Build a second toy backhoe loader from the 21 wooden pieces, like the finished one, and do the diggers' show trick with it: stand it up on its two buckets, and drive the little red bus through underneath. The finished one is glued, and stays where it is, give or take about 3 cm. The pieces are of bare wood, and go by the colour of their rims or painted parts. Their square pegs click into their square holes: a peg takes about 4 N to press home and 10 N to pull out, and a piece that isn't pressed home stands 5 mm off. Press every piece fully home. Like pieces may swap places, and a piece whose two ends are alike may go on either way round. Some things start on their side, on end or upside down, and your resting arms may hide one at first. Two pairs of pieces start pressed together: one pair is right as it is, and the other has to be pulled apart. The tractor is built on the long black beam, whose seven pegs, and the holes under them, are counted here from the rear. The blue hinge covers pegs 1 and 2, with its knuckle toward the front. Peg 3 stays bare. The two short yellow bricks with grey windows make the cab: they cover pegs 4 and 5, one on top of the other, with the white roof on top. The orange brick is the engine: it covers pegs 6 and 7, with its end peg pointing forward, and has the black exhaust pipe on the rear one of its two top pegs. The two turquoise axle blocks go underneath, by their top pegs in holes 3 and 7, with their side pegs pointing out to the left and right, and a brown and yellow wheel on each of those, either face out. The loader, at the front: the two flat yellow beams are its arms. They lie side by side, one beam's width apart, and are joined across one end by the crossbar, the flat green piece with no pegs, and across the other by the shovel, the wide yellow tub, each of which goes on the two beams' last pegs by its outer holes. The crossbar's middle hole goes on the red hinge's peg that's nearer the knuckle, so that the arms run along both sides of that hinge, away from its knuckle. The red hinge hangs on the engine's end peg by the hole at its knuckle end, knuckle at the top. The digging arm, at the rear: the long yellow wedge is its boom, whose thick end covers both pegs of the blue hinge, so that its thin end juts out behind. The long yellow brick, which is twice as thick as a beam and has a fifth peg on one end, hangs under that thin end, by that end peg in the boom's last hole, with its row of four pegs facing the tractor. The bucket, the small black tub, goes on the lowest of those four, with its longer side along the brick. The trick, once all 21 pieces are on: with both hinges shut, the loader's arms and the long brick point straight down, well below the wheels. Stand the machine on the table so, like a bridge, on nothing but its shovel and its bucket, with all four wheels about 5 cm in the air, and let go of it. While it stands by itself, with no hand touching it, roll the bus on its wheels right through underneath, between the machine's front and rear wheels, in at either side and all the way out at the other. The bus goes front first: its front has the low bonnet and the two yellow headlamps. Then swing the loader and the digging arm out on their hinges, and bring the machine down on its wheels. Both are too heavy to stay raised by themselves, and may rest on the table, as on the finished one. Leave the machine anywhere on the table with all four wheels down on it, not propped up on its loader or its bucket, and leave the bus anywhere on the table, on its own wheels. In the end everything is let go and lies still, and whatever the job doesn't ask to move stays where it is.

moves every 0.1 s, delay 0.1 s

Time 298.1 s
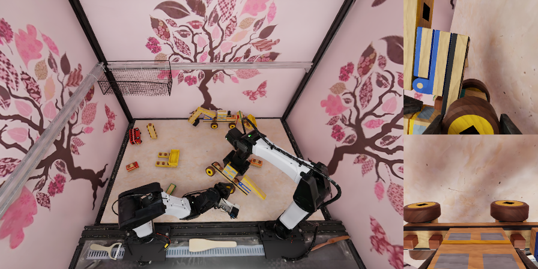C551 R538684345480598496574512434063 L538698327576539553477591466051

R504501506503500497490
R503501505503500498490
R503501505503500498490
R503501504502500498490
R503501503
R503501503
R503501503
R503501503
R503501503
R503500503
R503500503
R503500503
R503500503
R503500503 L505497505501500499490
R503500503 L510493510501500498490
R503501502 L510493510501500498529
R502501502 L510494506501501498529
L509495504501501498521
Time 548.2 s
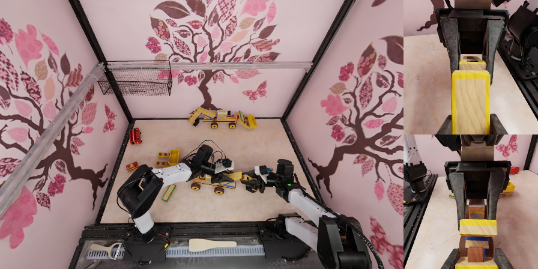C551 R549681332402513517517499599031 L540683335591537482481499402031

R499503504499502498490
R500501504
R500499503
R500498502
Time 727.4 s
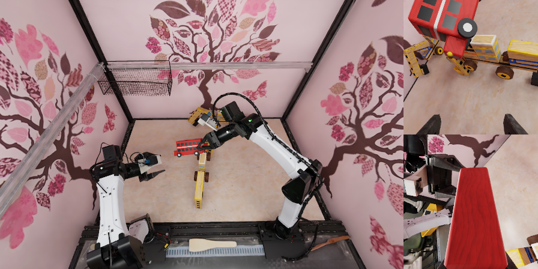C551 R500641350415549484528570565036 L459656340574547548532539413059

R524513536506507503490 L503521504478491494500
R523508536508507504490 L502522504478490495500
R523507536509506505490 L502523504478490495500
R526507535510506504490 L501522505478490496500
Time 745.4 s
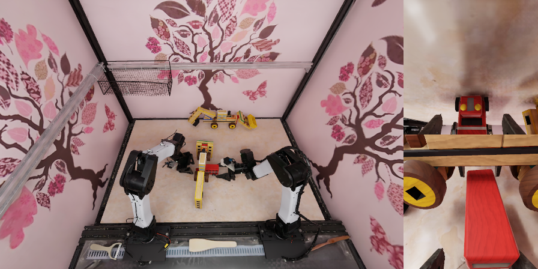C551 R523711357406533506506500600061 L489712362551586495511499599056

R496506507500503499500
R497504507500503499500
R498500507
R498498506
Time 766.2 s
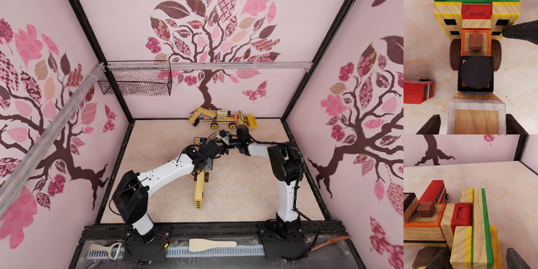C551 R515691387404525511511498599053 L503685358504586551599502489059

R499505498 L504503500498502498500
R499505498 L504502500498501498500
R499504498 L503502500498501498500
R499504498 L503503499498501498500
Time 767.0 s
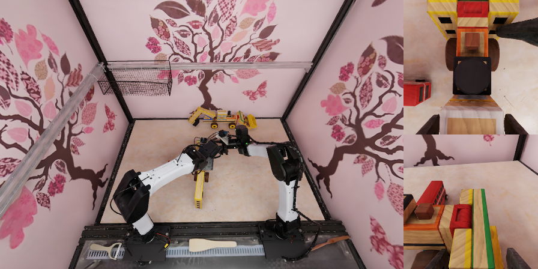C551 R514691387404525512512499599053 L504687358506587550599500488059

R500503498499500500464 L500501500500500500460
R500502499500500500464 L500500500500500500460
R500500500500500500481 L500500500500500500476
R500500500500499500487 L500501500500500500487
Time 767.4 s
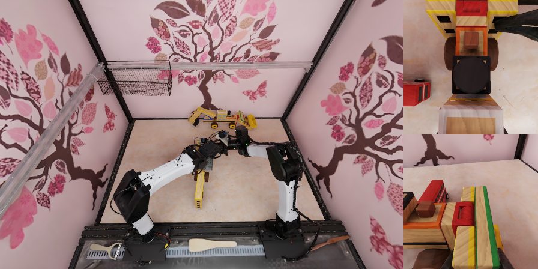C551 R514692387404525512512499599031 L504687358506587550599500488031

R500500500500499500487 L500500500500500500487
R500500500500499500487 L500500500500500500487
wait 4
R500498505504500500490 L504488509504500497490
R500495510507500500490 L509477517509499494490
R501493513511501500490 L513466524513498491490
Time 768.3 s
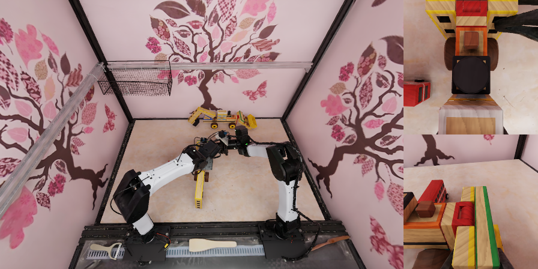C551 R514692387404525511511499599031 L504687358506587550599500488031

R502495515514501500490 L513468526512498492490
R502496515516502499490 L514469527512499492490
R502498516519502499490 L514470528512499492490
R503500516521502498490 L514470529512499492490
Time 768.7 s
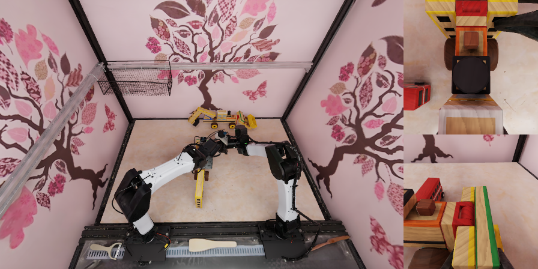C551 R514693390404524513511490599031 L503687360506587549599500489031

R504501516522502498490 L515471530513499492490
R504502516523502498490 L515471530513499492490
R504501516524502498490 L515471531513499492490
R504501516524502498490 L515471531513499492490
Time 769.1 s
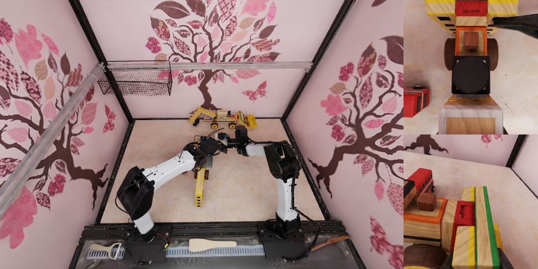C551 R514694393404523517510472596031 L504689363506587549599500489031

R504500516525502498490 L515470531513499492490
R504499516525502498490 L515469531514499492490
R504498516525502498490 L514470531514499492490
R504498516525502498490 L515470532514499492490
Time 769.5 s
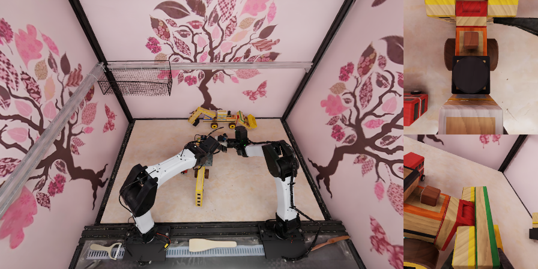C551 R514696396405521521509454588031 L504691365506588548599500489031

R504497516525502498490 L515470532514499492490
R504496517526502498490 L515470532514499492490
R504495516526502498490 L515469532514499492490
R504494516527502498490 L514469531514499492490
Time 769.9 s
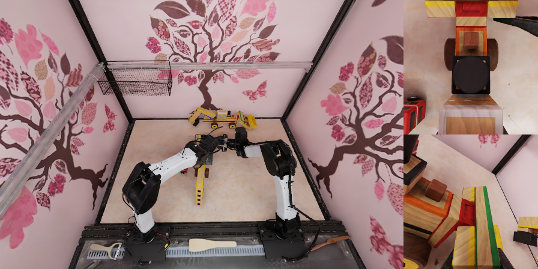C551 R515698399405519525508438578031 L504693368506588547599500489031

R504492516526502499490 L515468531515499493490
R503490517526502499490 L514468531515499493490
R503489517524502499490 L514469531515499493490
R503488518522502500490 L514469530515499493490
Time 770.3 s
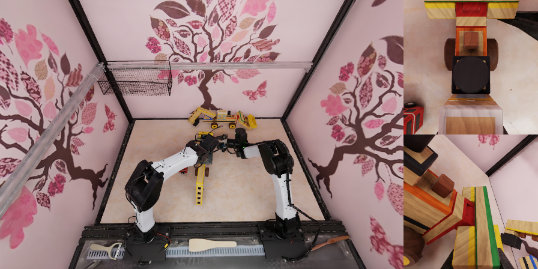C551 R515700402405516528506424565031 L504695370506588547599500489031

R504489517518503500490 L514470530514499493490
R504491516514503501490 L515470529514499493490
R505493514511503501490 L513478525511500495490
R505494514509503501490 L511485521509500496490
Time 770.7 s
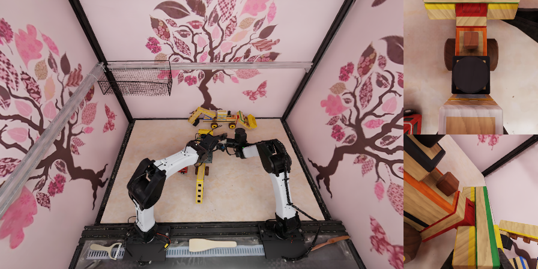C551 R515701404405515529506419559031 L504698373505588548599500489031

R505492511508503501490 L511482519509500496490
R505493510506502501490 L509487515506501497490
R505495509505502501490 L507492511504501498490
R505495509504502501490 L507493510504501498490
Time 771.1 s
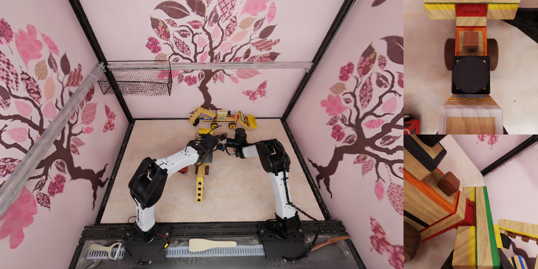C551 R515702406406514530506418557031 L505698374505587549599500489031

R505496506503502500490 L506497507502501499490
R505498504 L504499503500501500490
R504498503501502500490 L504502501
R504499503 L503504500498501501490
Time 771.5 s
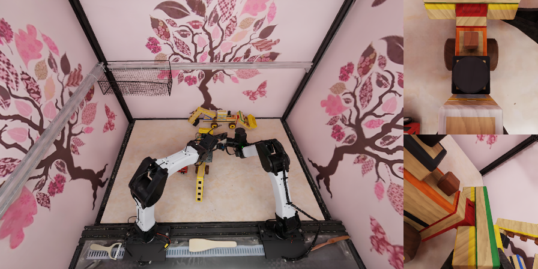C551 R515702406406513530506418556031 L505698375505587549599500489031

R505500503500502500490 L502506498497501501490
R505500502 L501509497496501502490
R505501502 L501510495496501502490
R505501502498502500490 L501510495496501502490
R505501502496502500490 L501510495496501502490
R505501502496502500490 L501510496496501502490
R505501502497502500490 L501510496496501502490
R505501502497502500490 L500510495496501502490
R504501501497501500490 L499510495496501502490
R504501500497501500490 L499510494496501502490
R504501500497501500490 L499510494496501502490
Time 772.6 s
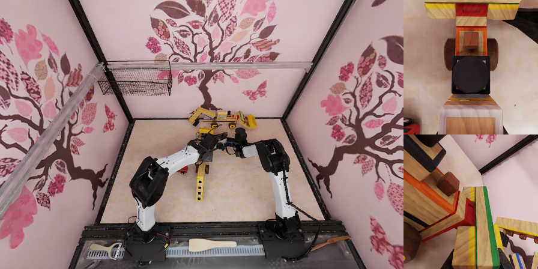C551 R515701407406513531507418557031 L505698375505587550599501489031

R503501500 L499509494496501502490
R503501500 L498509494496501502490
R503501499 L498509494496501502490
R503501499 L498509494496501502490
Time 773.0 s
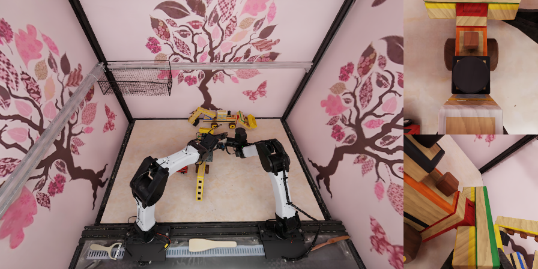C551 R516702407406513531508419558031 L505698376505587550599501489031

R503501499 L498509494496501502490
R502501499 L498509494496501502490
R502501499 L499509494496501502490
R502501499 L499509494496501502490
R502501499 L498509493496501502490
R501502499 L498509493496500501490
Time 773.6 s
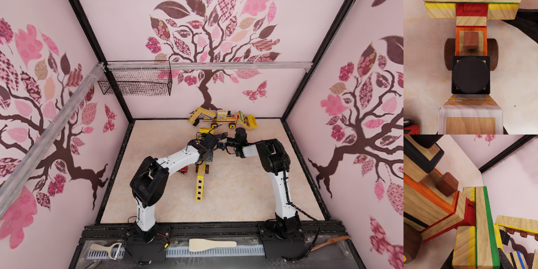C551 R516701407406514532508419558031 L505698376505587550599501488031

L498510493496500501490
L497510493496500501490
L497509494496500501490
L497509493496500501490
L498509493496500501490
L498509493496500501490
L498509493496500501490
L498509493496500501490
L498509493496500501490
L498509493496500501490
L498509493496500501490
R500501499498500500490 L500505496498500500490
R500501500495500501490 L503501498500500499490
R499501500496500501529 L503501498500500499529
R499501500496500500529 L502501499500500499529
R498498501499500501520 L501499500500499499521
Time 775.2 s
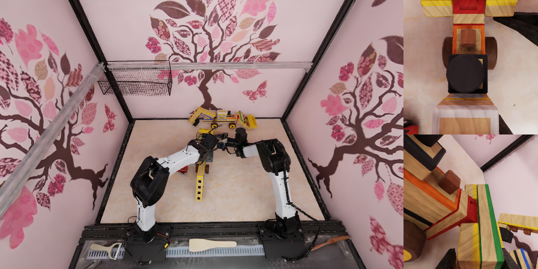C551 R518705406407518531507424564058 L505701375505588547599501487058

R493487503504499502500 L501491502503499498500
R490485503506499503500 L501486503504499498500
R490485503506499503500 L501485504505499498500
R491485504505499503500 L501485504505499497500
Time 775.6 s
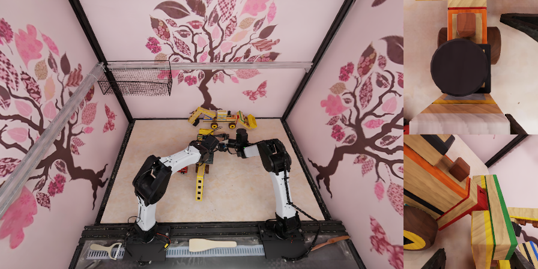C551 R519705406407518531507425566059 L505703374504589545599502487058

R493485505506500502500 L501486504505499498500
R499481503509500502500 L502472504506499497500
R506480500511500501500 L503459503508499496500
R513484496509500501500 L502458499507499496500
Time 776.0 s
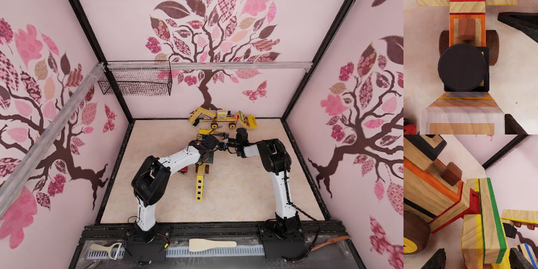C551 R518703407406516532508423563059 L505699374506588548599500487058

R518487493507500500500 L502461495505499498500
R524488492505500500500 L500467492
R528487494505500500500 L498473489501499501500
R527488493505500500500 L496474486
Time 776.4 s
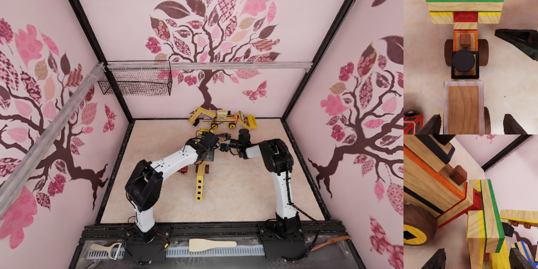C551 R523703404406515532508422562059 L506690372508586550599499486058

R523489493505499500500 L496473486500498501500
R515491493505499499500 L497476491
R509491495504499499500 L498477492
R505492496504499499500 L497480493500498501500
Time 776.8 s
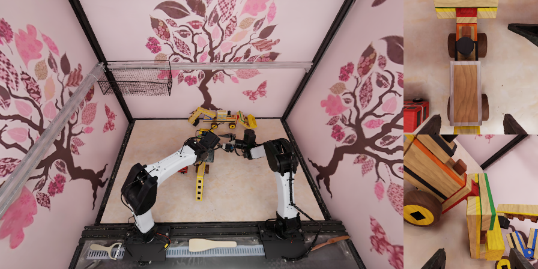C551 R528702403406515532508421561059 L505685368507587550599499487058

R504493497503500499500 L497481493
R504494498 L498480494
R505494498 L498483496
R504495499 L498484496
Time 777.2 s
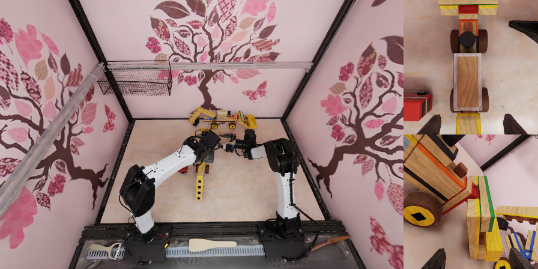C551 R528700403406514531508420560059 L504682365506587548599500487058

R503498500 L499484497
R502502500 L499483496501499500500
R501503499 L499482496
R500503500 L499484498
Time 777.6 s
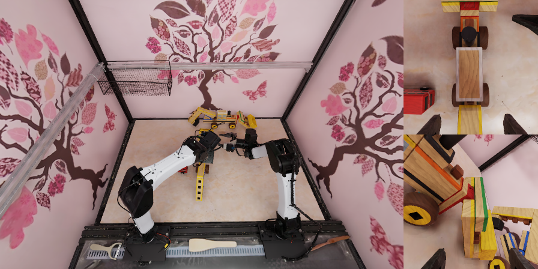C551 R529699403406514532507419558059 L504681363506588547599501487058

R500501500 L499487499
L500489501
L500489502
L501491502
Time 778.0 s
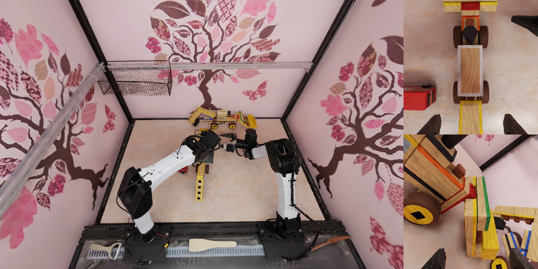C551 R529700402406515532507420559059 L504679363506588548599501487058

L500495501
L500498500
hold
hold
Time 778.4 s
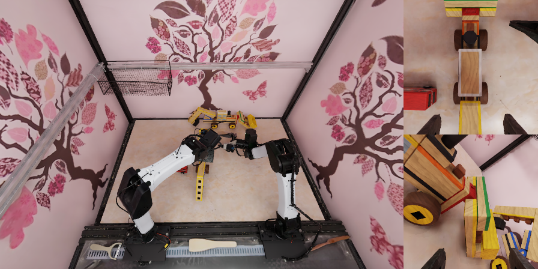C551 R529700402406515532507420559059 L504678363505587549599501488058

hold
hold
hold
hold
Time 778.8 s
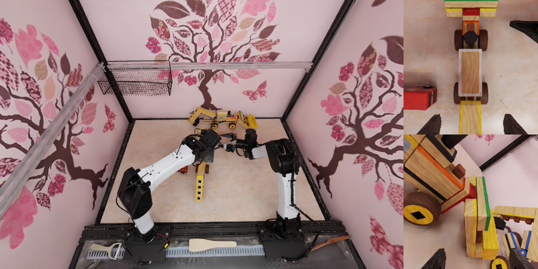C551 R529700402406515532507420559059 L504677363505587549599501488058

hold
hold
hold
hold
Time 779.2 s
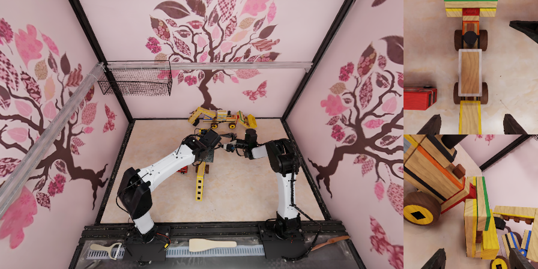C551 R529700402406515532507420559059 L504677363505587549599501488058

hold
hold
hold
hold
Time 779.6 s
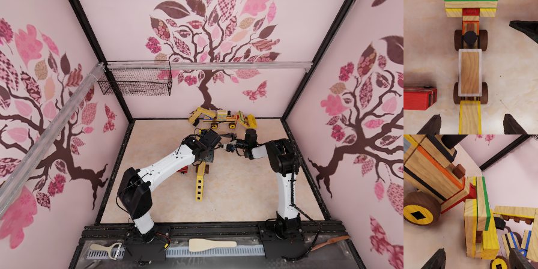C551 R529700402406515532507420559059 L504677363505587549599501488058

done
